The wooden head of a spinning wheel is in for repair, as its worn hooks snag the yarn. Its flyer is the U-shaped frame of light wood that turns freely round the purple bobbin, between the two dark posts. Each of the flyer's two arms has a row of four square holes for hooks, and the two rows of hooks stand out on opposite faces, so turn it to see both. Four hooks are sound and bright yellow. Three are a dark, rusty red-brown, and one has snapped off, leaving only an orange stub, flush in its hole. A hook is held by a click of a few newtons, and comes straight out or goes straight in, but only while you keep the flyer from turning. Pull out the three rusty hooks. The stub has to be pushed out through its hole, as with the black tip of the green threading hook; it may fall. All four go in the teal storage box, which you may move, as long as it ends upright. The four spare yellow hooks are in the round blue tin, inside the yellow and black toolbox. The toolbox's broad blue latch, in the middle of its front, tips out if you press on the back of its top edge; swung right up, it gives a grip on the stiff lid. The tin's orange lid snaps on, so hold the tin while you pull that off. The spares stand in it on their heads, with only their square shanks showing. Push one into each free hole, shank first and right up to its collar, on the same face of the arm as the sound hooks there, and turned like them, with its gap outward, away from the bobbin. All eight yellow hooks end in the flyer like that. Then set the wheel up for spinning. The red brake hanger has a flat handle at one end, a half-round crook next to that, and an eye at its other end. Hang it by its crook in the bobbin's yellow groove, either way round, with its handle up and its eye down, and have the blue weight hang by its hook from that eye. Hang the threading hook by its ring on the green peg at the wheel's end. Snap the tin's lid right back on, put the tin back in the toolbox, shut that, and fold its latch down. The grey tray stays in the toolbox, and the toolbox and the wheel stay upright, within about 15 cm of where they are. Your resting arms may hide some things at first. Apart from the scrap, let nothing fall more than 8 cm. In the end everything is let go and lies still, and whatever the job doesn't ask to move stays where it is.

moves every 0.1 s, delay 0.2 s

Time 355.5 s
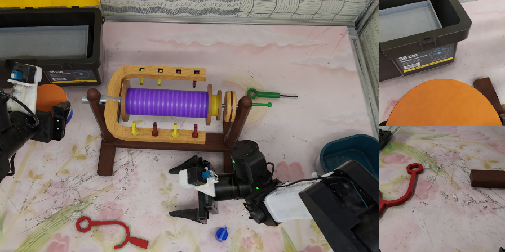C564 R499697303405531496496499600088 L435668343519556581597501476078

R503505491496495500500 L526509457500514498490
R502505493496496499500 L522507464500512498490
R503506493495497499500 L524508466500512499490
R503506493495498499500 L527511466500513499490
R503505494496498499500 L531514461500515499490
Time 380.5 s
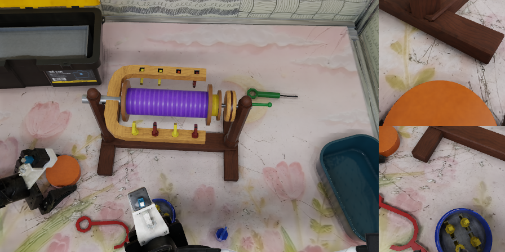C564 R487677286470572563592503540027 L437709319571551548556499417087

R511496511498510493500 L496492499
R508495511498509494500 L496489500
R508487515498510496500 L495482501
R506481519498512497500 L494475503503501499500
R507474523498515497500 L497469506510503500500
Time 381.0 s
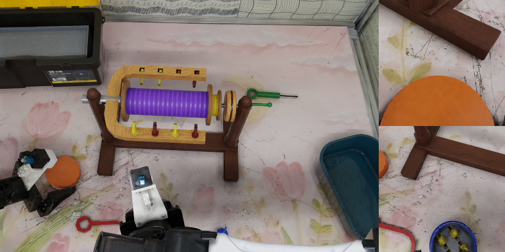C564 R488670291479573565596502528026 L436708317570554547558497418087

R508471525498517496500 L501463510518505501500
R510472525497517495500 L504458515526508502500
R513472525497518494500 L507457518532510502500
R515473524496518493500 L510459518534511502500
R515480519496516492500 L511462518533511501500
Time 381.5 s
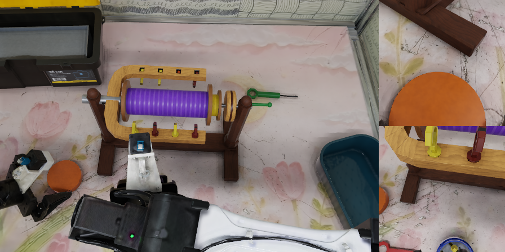C564 R487656300488574566599506512026 L435704313567558546558496419087

R516493511497511492500 L514457521538513501500
R516504504497506491500 L516451523542515502500
R513508501498504492500 L518447523546516502500
R508507502499503495500 L519444523548517503500
R505506503499503496500 L519443521549518503500
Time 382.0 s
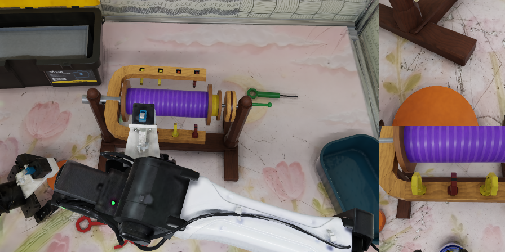C564 R489647306498576566600504498026 L438701313567554551552515416087

R503506503499502496500 L519441520549519503500
R503505503499502497500 L520440518549519503500
R501503502 L521440516549519504500
L522439513550519504500
R500498501 L521438512550520504500
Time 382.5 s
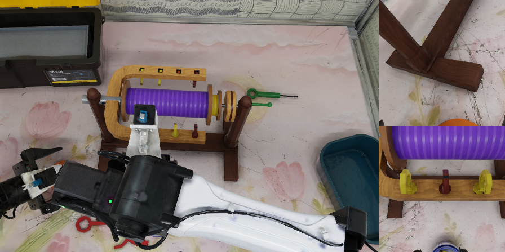C564 R490649306503576564600500496026 L443694316571541557540544419087

L521437510550520505500
L522437509550520505500
L523440505549520506500
L523441503549521506500
L522441501549520506500
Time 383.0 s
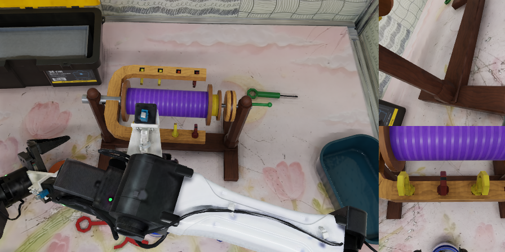C564 R491649306503576564600500496026 L449685320576527560526571435087

L523442500549521506500
L523441498550521507500
L523440497550520507500
L522438498551520507500
L522437498551520507500
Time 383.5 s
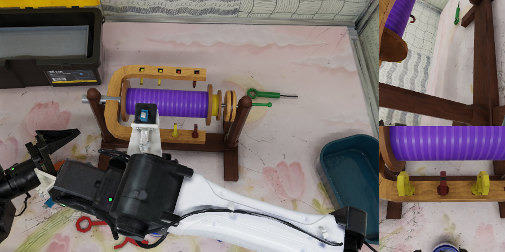C564 R491649306503576564600500496026 L454677321582514555513590457087

L525444499545518506500
L528451499538515504500
L527458499532513503500
L519462499528510502500
L515462501526507501500
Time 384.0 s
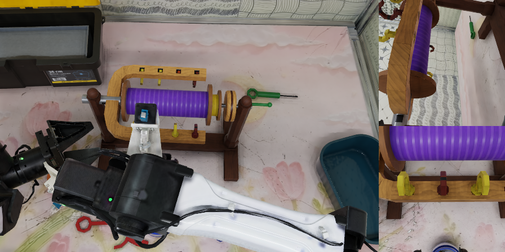C564 R491649306503576564600500496026 L462669323589506546502599483087

L514463501524507500500
L515465501522507499500
L514465502522507499500
L514464501522506499500
L514462501522506499500
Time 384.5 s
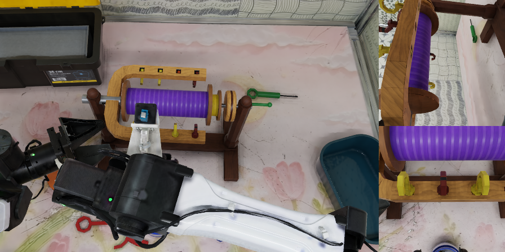C564 R491649306503576564600500496026 L467669325589506545500599487087

L516462501522507499500
L515462500521508498500
L513463498521508498500
L511464496520508498500
L511464496520508498500
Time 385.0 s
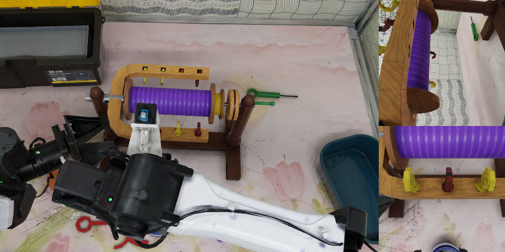C564 R491649306503576564600500496026 L468669326589506546499599489087

L511464495520509498500
L511464496520509498500
L509466496519508498500
L507472493517507498500
L504481492512506499500
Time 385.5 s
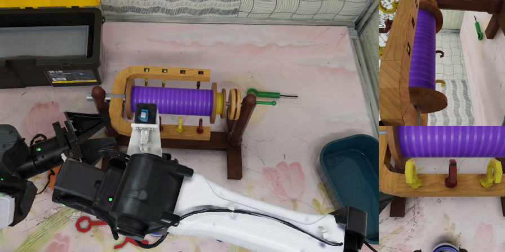C564 R491649306503576564600500496026 L470666327589504545499600493087

L498489496508502499500
L496493499505500499500
L496494501504498499500
L497498502
L497500502
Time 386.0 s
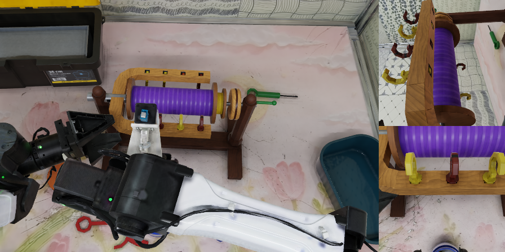C564 R491649306503576564600500496026 L472660325593498538500600506087

L497502502
L497503502497498500500
L498504501497499500500
L499504500
L500504500
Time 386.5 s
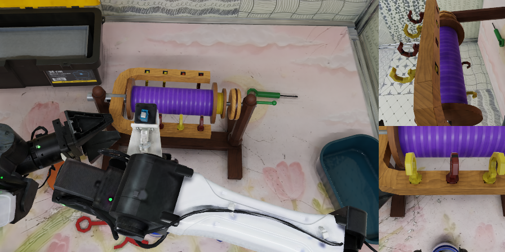C564 R491649306503576564600500496026 L472659325592496538500600509087

L500504500
L500503500
L500503500
hold
hold
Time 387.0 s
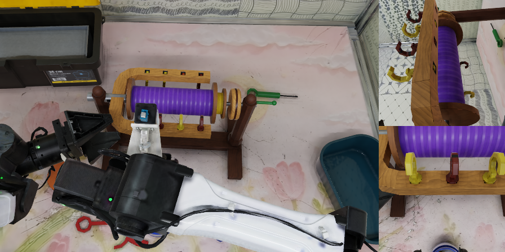C564 R491649306503576564600500496026 L472660325592497538500600507087

hold
hold
L500500501500500500460
L500500500500500500460
L500500500500500500460
L500500500500500500460
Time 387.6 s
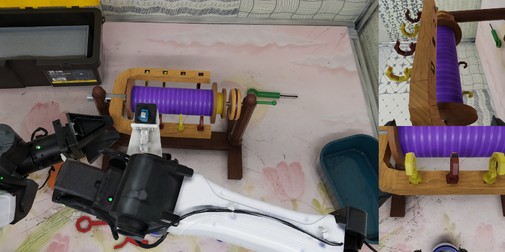C564 R491649306503576564600500496026 L472660325592497538500600506059

L500501501500499500461
L500501501500499500480
L500501501500499500485
L500501501500499500485
L500501501500499500485
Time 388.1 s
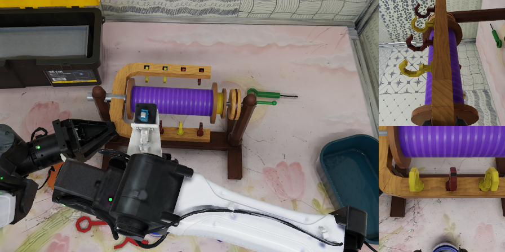C564 R491649306503576564600500496026 L472660325592497538501600506016

L504501504501498501490
L509501507502497501490
L507505508509496504490
L506510509516496507490
L504514510523496510490
L502516510528496512490
R500504507 L502515511526496511490
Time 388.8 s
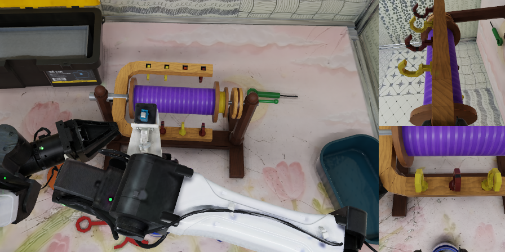C564 R491649306503576564600500496026 L473661326592497538498599512016

R501508513 L501513511522496509490
R501511517 L501511510518496507490
R500508511 L501508509513496506490
R498505508 L500505508508497504490
R497504506 L500504507505497503490
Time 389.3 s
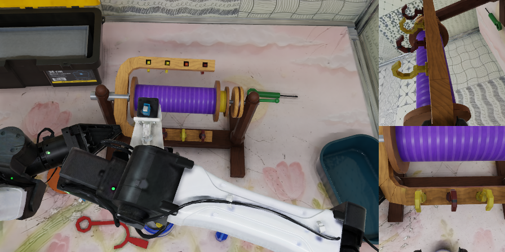C564 R492652311505576565600498494026 L473666327592496538489593535017

R498506506 L500503506504497503490
R499505507 L500503506504497502490
R499506506 L500503506503497502490
R499506505 L500502506503497502490
R499505504 L500501506501498501490
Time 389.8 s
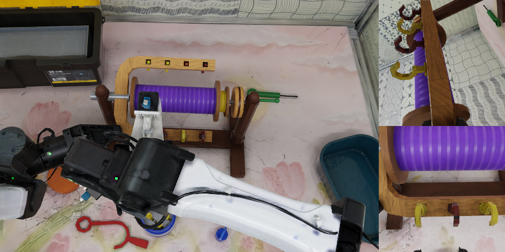C564 R491653314505576565600498495026 L473666328592497539487591539017

R498503502 L500501505
R498501500 L500500505
R498501498 L500500505
R499502497 L500499504
R499502497 L500499504
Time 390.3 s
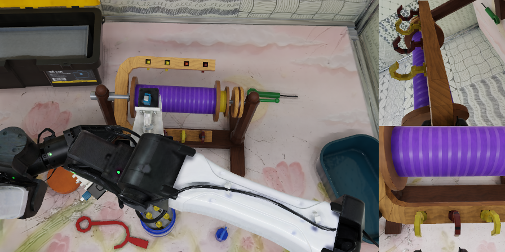C564 R491654316505575565600498495026 L473667328592497539485590542017

R499502497 L500499503
R499500498 L499499503
R500499498 L499499503
R500498499 L499499503
R501497499 L499499503
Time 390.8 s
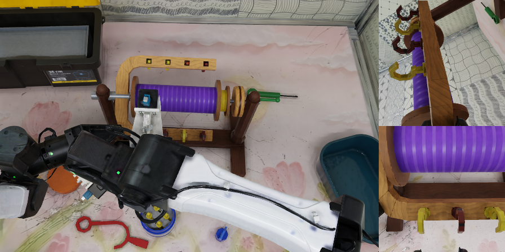C564 R491655316504576564600498495026 L474667328592497539485590542017

R501496500 L499499502
R501497500 L499499502
R501498500 L499499502
L499499502
L499499502
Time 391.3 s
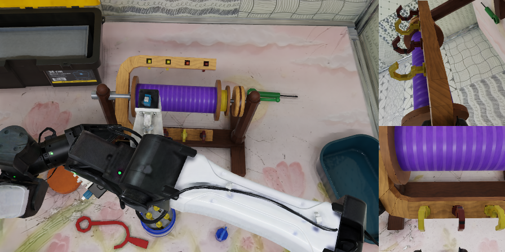C564 R491655316503577564600499496026 L474667328592497539485590542017

L499500502
L499499502
L499500501
hold
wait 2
R510495505499500500500
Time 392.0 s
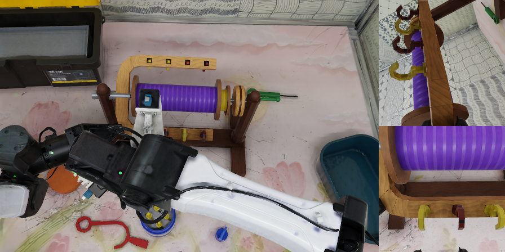C564 R491655316503577564600499496026 L474667329592497539485590541017

R520490509497499500500
R518490508497499500500
R511500508
R502513506
R498518504498498499500
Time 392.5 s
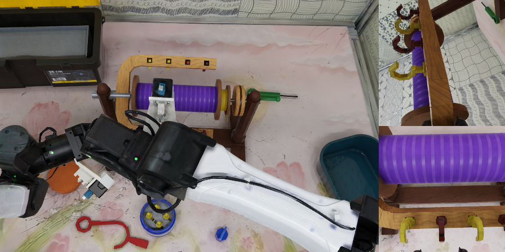C564 R497652319504577563600500494026 L474667329592497540485590540017

R495516506
R495512508
R496512508
R496511507
R495507505
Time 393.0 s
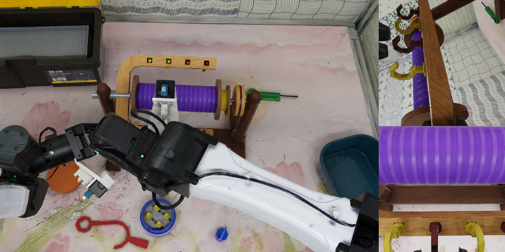C564 R497658321504578562600498496026 L474667329592497540485590540017

R495505504
R496506504
R497509505
R497509505
R497506504
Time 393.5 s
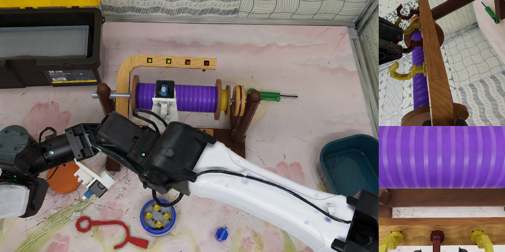C564 R497661323504578562600499496026 L474667329592497540485590540017

R496503502
R497503501
R497502500
R498502500
R498502500
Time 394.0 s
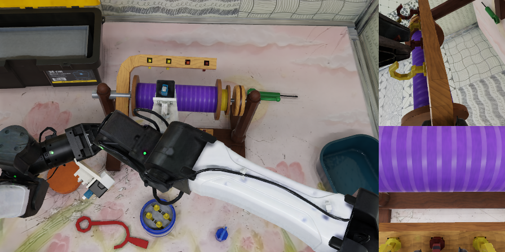C564 R497662324503578563600499496026 L474667329592497540485590540017

R498502500
R498502500
R499502500
R499502500
hold
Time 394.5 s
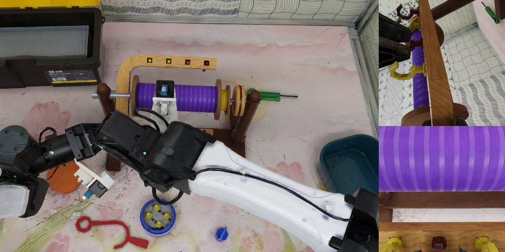C564 R497662324502578562600500496026 L474667329592497540485590540017

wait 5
R500501500499500499474
R500501500499500499474
R500501500499500499491
hold
hold
hold
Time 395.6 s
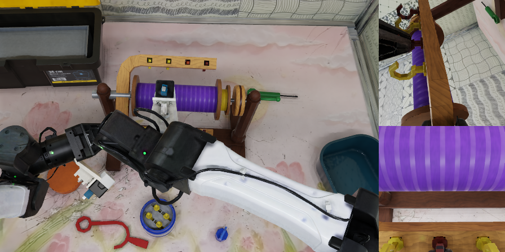C564 R497662324502578562600500496004 L474667329592497540485590540017

hold
hold
R500496498
R500492495
R500485492
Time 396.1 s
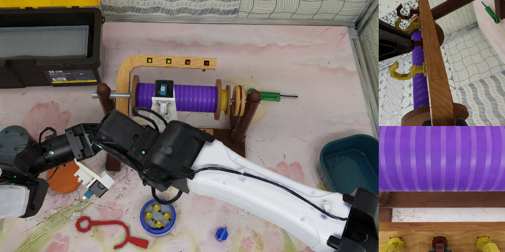C564 R496662324503578562600499496004 L474667329592497540485590540017

R500479489
R500466483
R501457477
R502467482
R507484488
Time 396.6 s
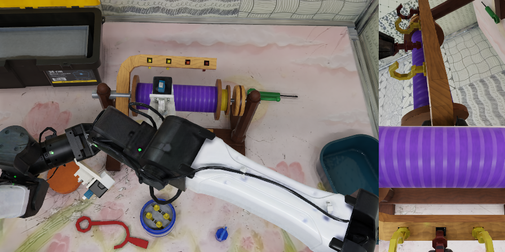C564 R495656321502580561600499497004 L474667329592497540485590540017

R509498495501502497497
R507499497502502497497
R505498498503502499497
R504497499503501499497
R503498499
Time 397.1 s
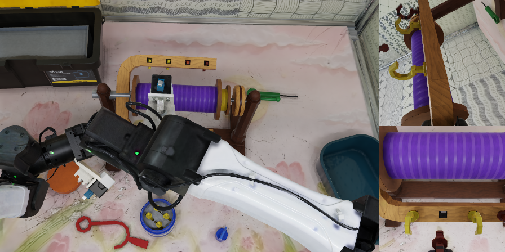C564 R496650318502580560600500497004 L474667329592497540485590540017

R502496499
R502496500
R501495500
R501495500
R500495500
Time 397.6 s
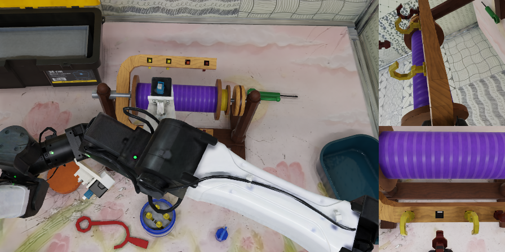C564 R496651317504579561600498496004 L474667329592497540485590540017

R500495500
R500496500
R500497500
hold
hold
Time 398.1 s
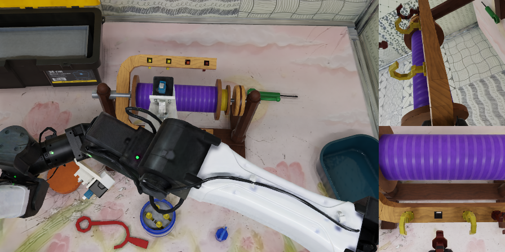C564 R497650317504578562600499496004 L474667329592497540485590540017

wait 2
R514499496498500499497 L500500500500500500540
R529497493497501498497 L500500500501500500540
R531495492497501498497 L500499499501501500530
R536493492496500498497 L502495498503502500500
R540497493494500497497 L503494497503503500500
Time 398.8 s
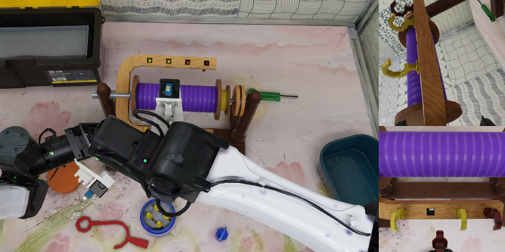C564 R500649316504578562600499496004 L473668329590498543484591538054

R546502491492500495497 L503494497503503500500
R532503492493499496497 L503494497503503500500
R532505492492498496497 L491494493502502499500
R534508494491498496497 L479495488
R543510494490498496497 L468496484
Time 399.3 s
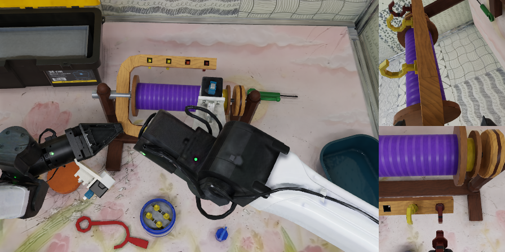C564 R515646314505580560600498494004 L473669329591499542484591538055

R531507494492498497497 L478496484501503499500
R530508495492497498497 L492494485496504499500
R531512497491496498497 L501493486491503500500
R539517498489497498497 L502495486485501500500
R526511499492496499497 L502501490485501500500
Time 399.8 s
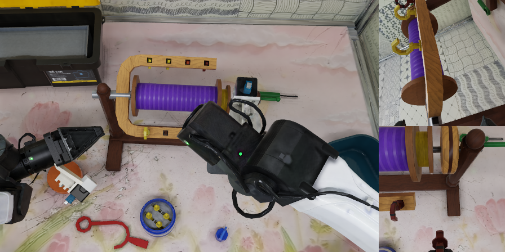C564 R530647313508583555600495493004 L464667327590498544483591539055

R522510499492495501497 L504508494481500500500
R523513501491494501497 L507509496479499500500
R533518502490495501497 L509502496478498500500
R522512501492495501497 L506498499484498500500
R519511501493493502497 L505501499483497500500
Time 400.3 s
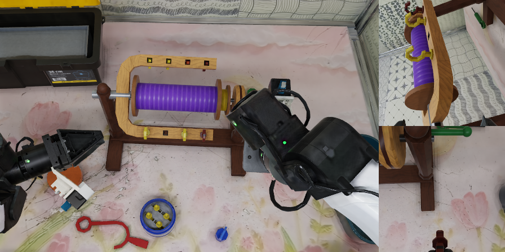C564 R546651314511588547599492492004 L465666323590505543483596524055

R521513503492493502497 L506505499480496501500
R531517504491494502497 L508502496479496501500
R520512503493494503497 L506499498485497501500
R517511503495492504497 L505502497484496502500
R520513503495492504497 L506505496482496503500
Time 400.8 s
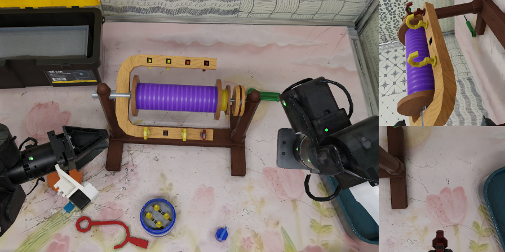C564 R561656315513591539599490491004 L467664322589513544482598507055

R530516504495493504497 L508503494481496504500
R519512504496493503497 L506500496485496503500
R517512505498491504497 L505504495485495505500
R520514505499491505497 L506507493483495506500
R530518504499493505497 L507505491483494507500
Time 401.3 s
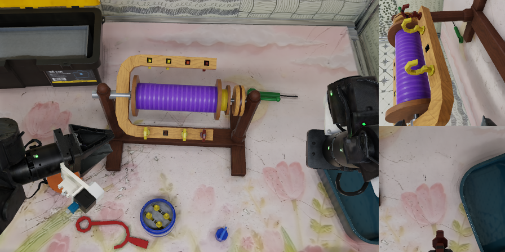C564 R573661315512593534599490493004 L470665320587524544478597489055

R519512505500493505497 L504503494487495505500
R516512507502491505497 L503505493487494507500
R520514508504491506497 L504507492486494508500
R529519506504492506497 L507506489485494509500
R519512507504492505497 L504503493489495507500
